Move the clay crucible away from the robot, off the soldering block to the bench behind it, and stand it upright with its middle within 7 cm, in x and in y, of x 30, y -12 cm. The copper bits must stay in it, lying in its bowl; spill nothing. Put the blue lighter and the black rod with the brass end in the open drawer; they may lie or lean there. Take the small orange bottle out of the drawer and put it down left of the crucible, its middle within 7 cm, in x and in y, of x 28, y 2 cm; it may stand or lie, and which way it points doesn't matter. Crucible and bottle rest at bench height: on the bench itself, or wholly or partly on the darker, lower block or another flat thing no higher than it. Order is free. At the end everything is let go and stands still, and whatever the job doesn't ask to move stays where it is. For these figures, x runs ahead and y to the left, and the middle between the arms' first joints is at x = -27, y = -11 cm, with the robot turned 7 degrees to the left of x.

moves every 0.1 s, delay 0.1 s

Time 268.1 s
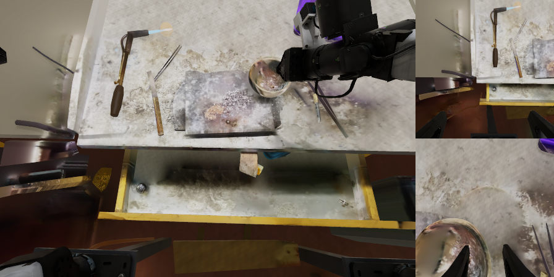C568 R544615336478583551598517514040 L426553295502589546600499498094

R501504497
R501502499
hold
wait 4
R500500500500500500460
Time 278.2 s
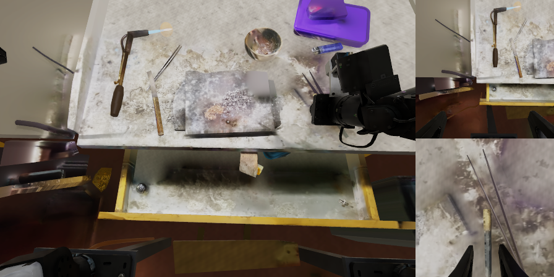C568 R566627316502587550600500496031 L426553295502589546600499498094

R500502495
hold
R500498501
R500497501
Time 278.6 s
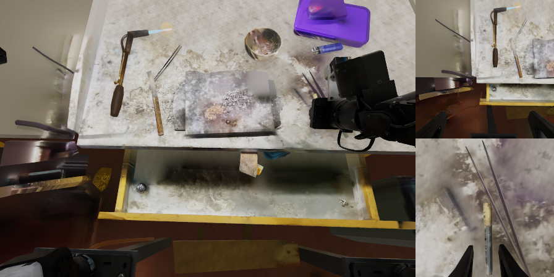C568 R566628314503587549600499495031 L426553295502589546600499498094

R500498500
R500498500
R499498500
R499498500
R499498500
R500498500
R500498500
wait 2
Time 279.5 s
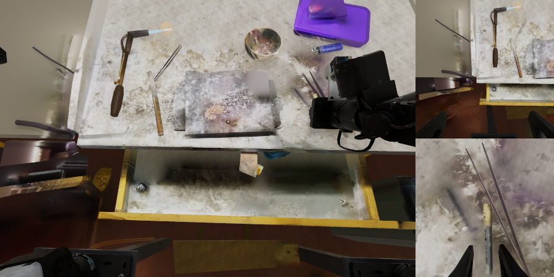C568 R566628314503587550600499495031 L426553295502589546600499498094

hold
hold
R500501500500500500469
R500500500500500500469
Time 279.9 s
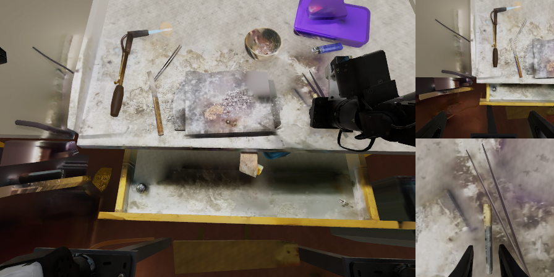C568 R566628314503586550600500495011 L426553295502589546600499498094

R500500500500500500489
R500500500500500500494
R500500500500500500495
R500500500500500500494
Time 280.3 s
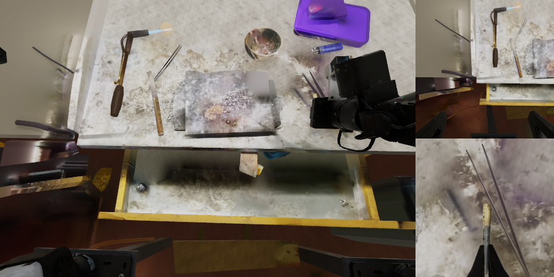C568 R566628314503586550600500495006 L426553295502589546600499498094

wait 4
R500482500
R500463500
R498450494
R495443491
R493461475500499499494
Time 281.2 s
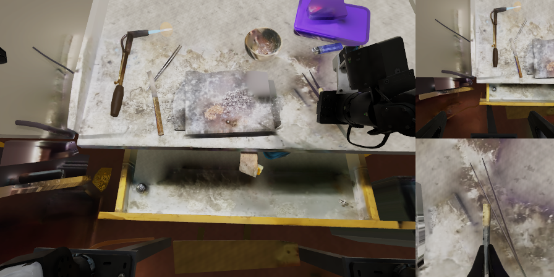C568 R565617313502586552600500495006 L426553295502589546600499498094

R493480462497499498494
R494493455496500497494
R499501465496502497494
R500505466497502498494
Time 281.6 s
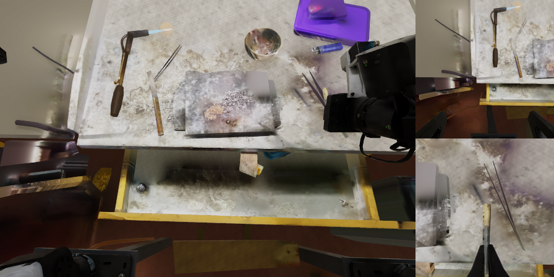C568 R561608303500585553600501499006 L426553295502589546600499498094

R499507466499503498494
R496508458
R496504469500502499494
R498507471501503499494
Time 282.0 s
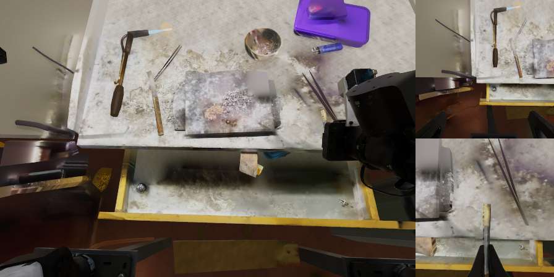C568 R558609290500585552600500501006 L426553295502589546600499498094

R499512470501503498494
R497517462
R499512473501503499494
R500516478502504499494
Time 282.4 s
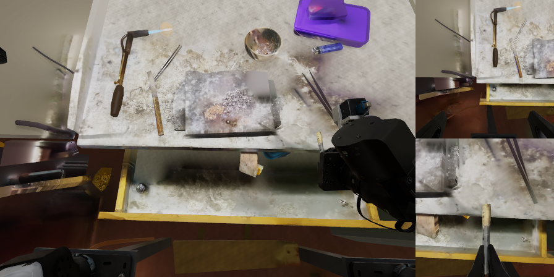C568 R556613280499585552600499503006 L426553295502589546600499498094

R500523480502504499494
R496531476502502499494
R497522485502503500494
R496525494503504500494
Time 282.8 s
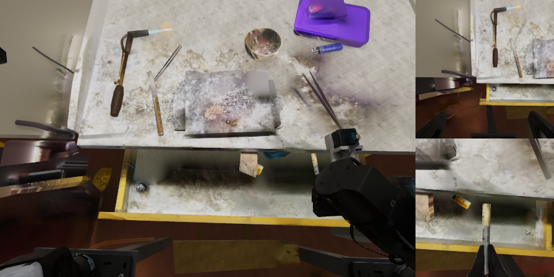C568 R555621270500586551600497505006 L426553295502589546600499498094

R495529499503505501494
R494539497503503500494
R494529500503503501494
R491528504504503503494
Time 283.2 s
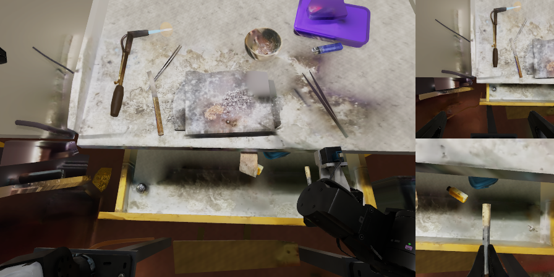C568 R555633266503587550600494503006 L426553295502589546600499498094

R489529508505503504494
R491536505504502502494
R492539505503501502494
R489538509504501504494
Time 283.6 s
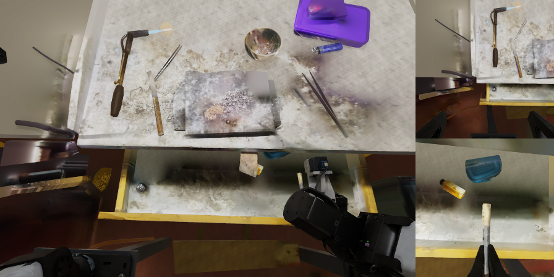C568 R555644265505587550600493503006 L426553295502589546600499498094

R489534510504501505494
R489535512504500506494
R489536514504500506494
R490536513503500505494
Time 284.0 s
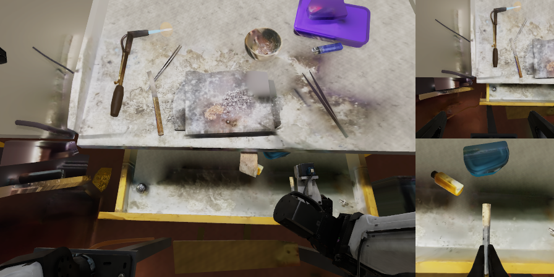C568 R554657266504587550600493503006 L426553295502589546600499498094

R489536518503500505494
R487536523503499506494
R490537524503498506494
R493529517502498504494
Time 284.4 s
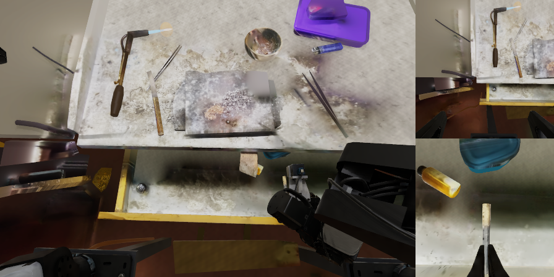C568 R553670270503586551600496501006 L426553295502589546600499498094

R493523517502497503494
R494518517501497503494
R499520517
R503519513
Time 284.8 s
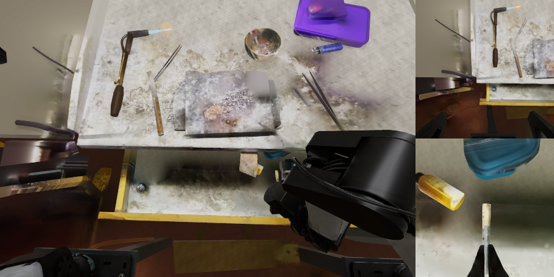C568 R550677277498585553600501502006 L426553295502589546600499498094

R503517508499498499494
R502515505499497498494
R503514504499498498494
R505514504
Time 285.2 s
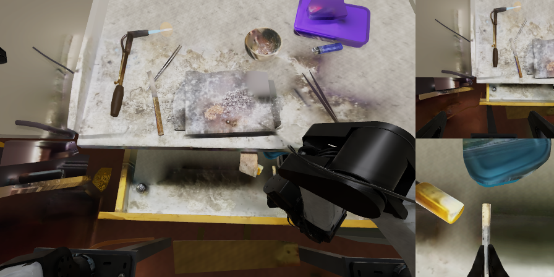C568 R549680280497584554600501503006 L426553295502589546600499498094

R506515503
R507515503
R506513501
R506510499
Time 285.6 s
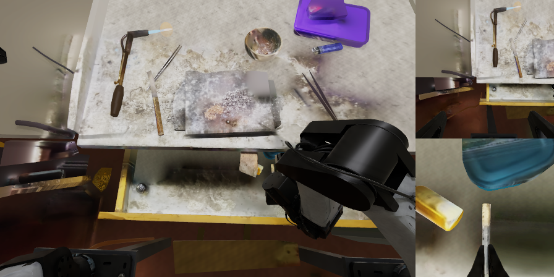C568 R549682282497584554600501503006 L426553295502589546600499498094

R506509498
R506508497
R506508497
R506508497
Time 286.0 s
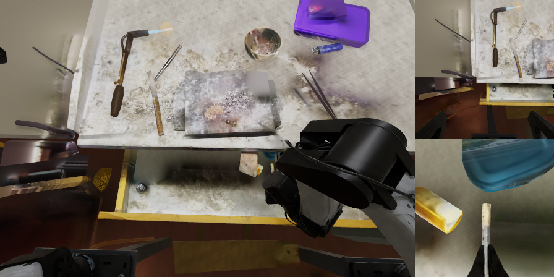C568 R549682282497584554600501503006 L426553295502589546600499498094

R506507497
R503504499
hold
hold
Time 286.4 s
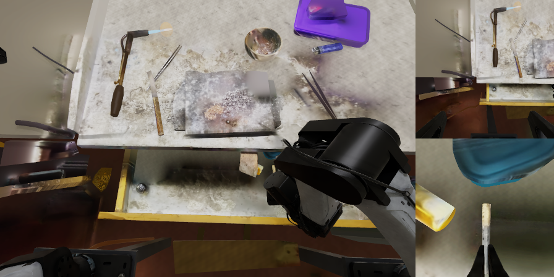C568 R551684281499585552600500504006 L426553295502589546600499498094

hold
hold
hold
R501500499500500500522
R501500500500500500522
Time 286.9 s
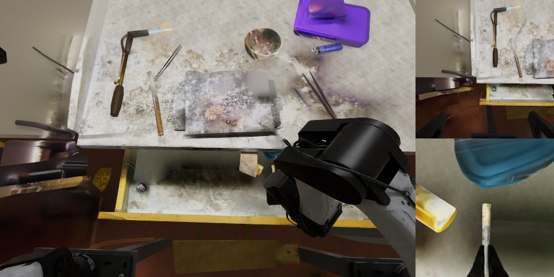C568 R550684282498585552600500504008 L426553295502589546600499498094

R501500499500500500517
hold
R501501499
R501501498
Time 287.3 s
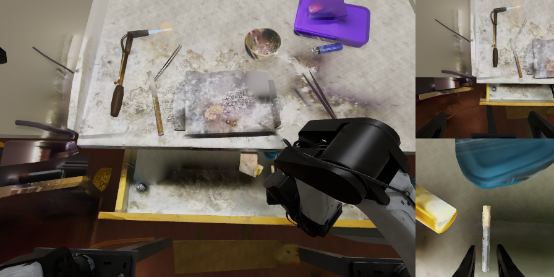C568 R550684282498585553600500504027 L426553295502589546600499498094

R500493499500498500500
R499486499500497500500
R495485499502490500511
R488485504506485502511
R482488509508479503514
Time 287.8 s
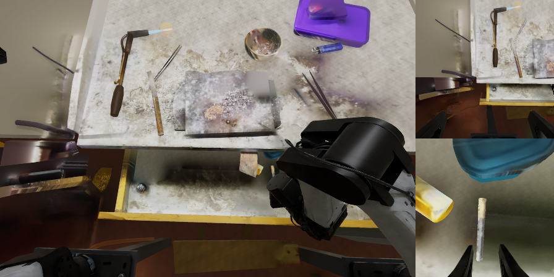C568 R552683279497586552600498509034 L426553295502589546600499498094

R480491510509476503509
R481494510509475503514
R481495509510473503510
R479494512510473503518
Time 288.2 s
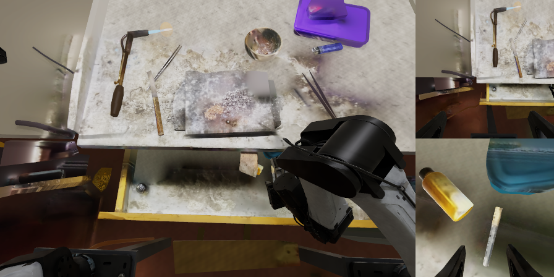C568 R548682281485582555596498529052 L426553295502589546600499498094

R477493514511472504513
R473495518512472505513
R472497520512473506507
R477497515509479505500
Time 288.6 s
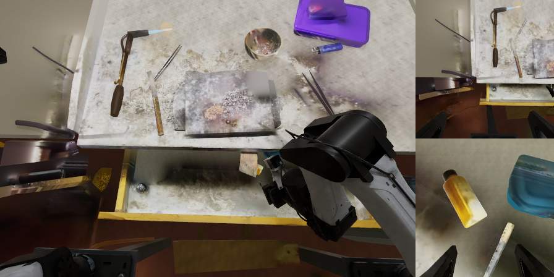C568 R545683285470577556586497551071 L426553295502589546600499498094

R479496512507485504500
R480497510505489503500
R482499510504492503500
R486500508502494502500
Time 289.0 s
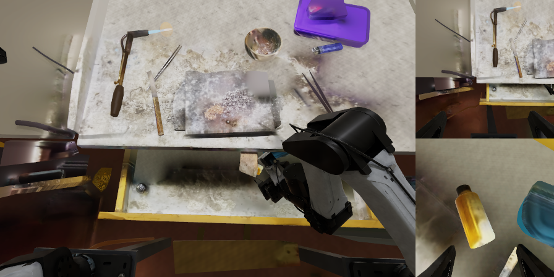C568 R540683289461573556579495561073 L426553295502589546600499498094

R490502506501496502500
R491503505500497501500
R492503506500497501500
R493503504
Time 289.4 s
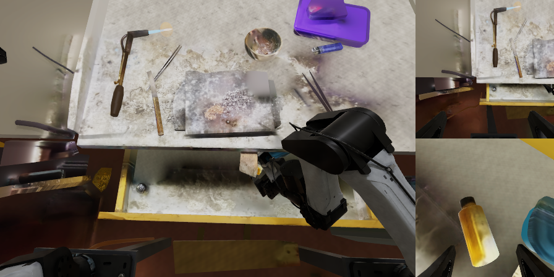C568 R537683291458571556577495564073 L426553295502589546600499498094

R495502501
R497501500
R497501499
R497501500
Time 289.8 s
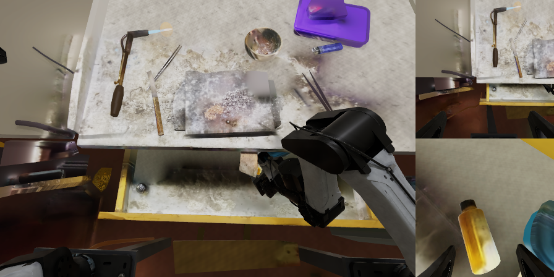C568 R536683292457571556576495565073 L426553295502589546600499498094

R497500500
R498500500
hold
hold
hold
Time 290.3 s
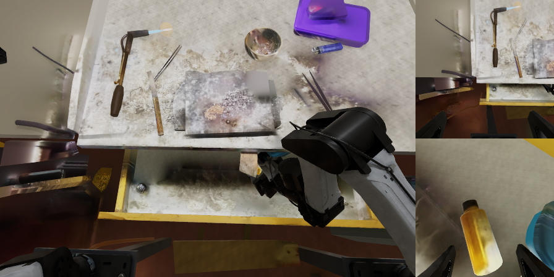C568 R536684292456571555575495566073 L426553295502589546600499498094

hold
R500500501500500500495
R500500501500500500495
R500500500500500500490
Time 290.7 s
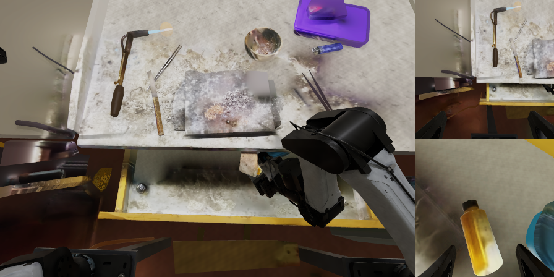C568 R536684292456571555575496566070 L426553295502589546600499498094

R500500500500500500490
R499500500500500500490
R499499500500500500490
R500500500500500500490
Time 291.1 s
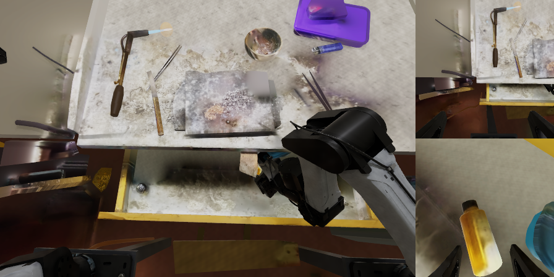C568 R536684292456571555575496566056 L426553295502589546600499498094

R499499500500500500490
R499499500500500500490
R499499500500500500490
R499499500500500501490
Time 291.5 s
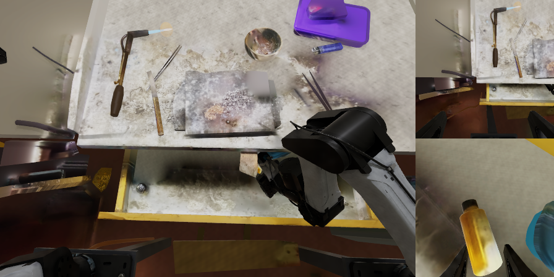C568 R536684292456572555575496566039 L426553295502589546600499498094

R500499501500500501490
R499499501500500501490
R499499500500500500490
R500499501500500500495
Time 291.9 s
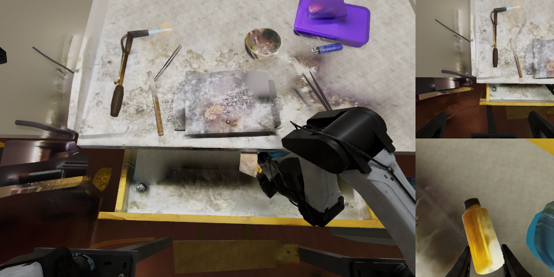C568 R536684292456572554575496566036 L426553295502589546600499498094

R500499501501500500495
R499499501501500500495
R499499501501500501505
hold
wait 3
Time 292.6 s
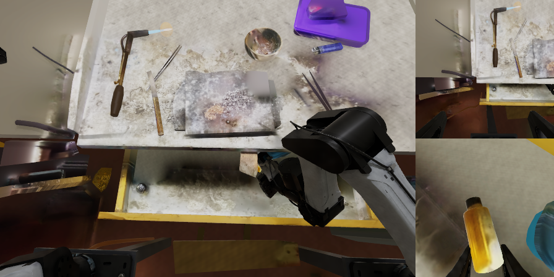C568 R536684292456571555575496566035 L426553295502589546600499498094

hold
hold
hold
R501501499
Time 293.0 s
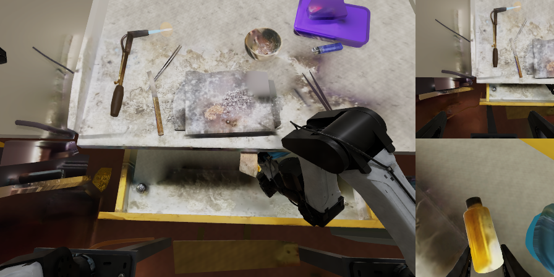C568 R536683292456571555575496566035 L426553295502589546600499498094

hold
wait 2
R501490494
R501480489
R507481481498503498500
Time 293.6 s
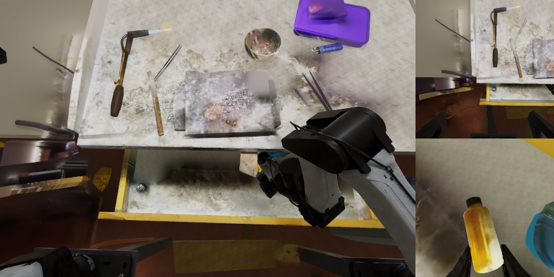C568 R537683291456572554575496566034 L426553295502589546600499498094

R508482482499506498500
R509486483498512497500
R514489482495517494500
R515484483494522492500
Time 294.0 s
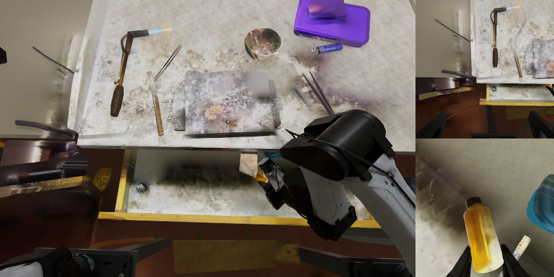C568 R541681281462577551578497563034 L426553295502589546600499498094

R515481483493525490500
R516470480494526489500
R520463475494526488500
R523453475496523489500
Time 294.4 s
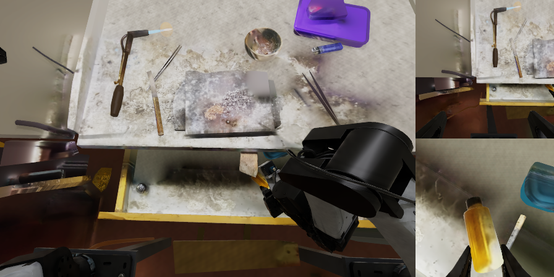C568 R540673276474581552587496549034 L426553295502589546600499498094

R524447478498520490500
R525444483500516492500
R524443486501513492500
R522442490502510492500
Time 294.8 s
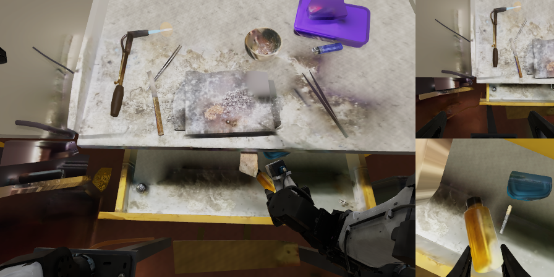C568 R539653271481581555593497536034 L426553295502589546600499498094

R519441492502508492500
R514440496503507492500
R508438500503506493500
R502441511503505493500
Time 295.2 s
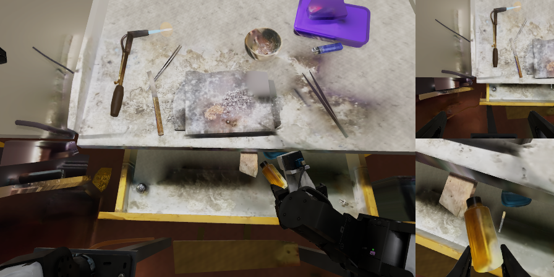C568 R536628271480577560595501530034 L426553295502589546600499498094

R498445521503505493500
R497460529502505493500
R498470534502504493500
R499480535501503493500
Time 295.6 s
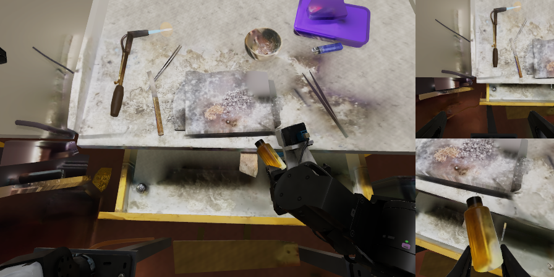C568 R531612280482575563597501526034 L426553295502589546600499498094

R499486524501501494500
R494486526501500496500
R491486530501500497500
R488485539
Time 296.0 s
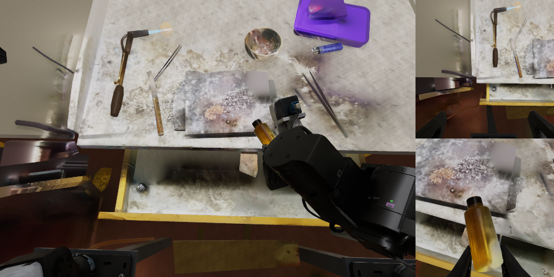C568 R529610287486576564597498524034 L426553295502589546600499498094

R491486531501501498500
R490487531
R490489532501500499500
R488490540501501499500
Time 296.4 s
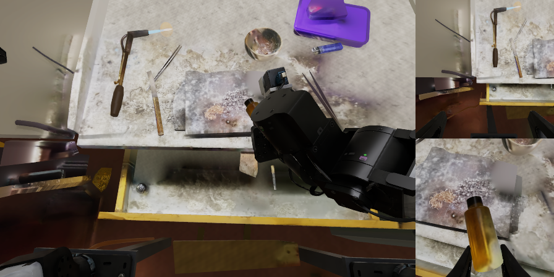C568 R525608300487576564598498522034 L426553295502589546600499498094

R491490531
R490490532502500499500
R490490534502500500500
R488490541
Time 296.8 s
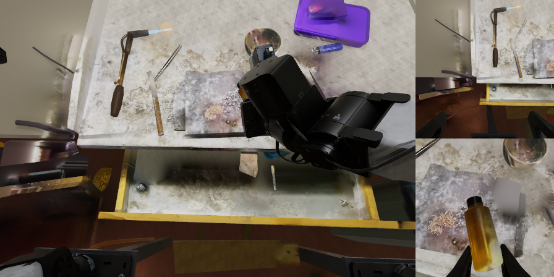C568 R521608310488576564598498520034 L426553295502589546600499498094

R492491533501501499500
R491491532501501499500
R491492533
R489493540501501499500
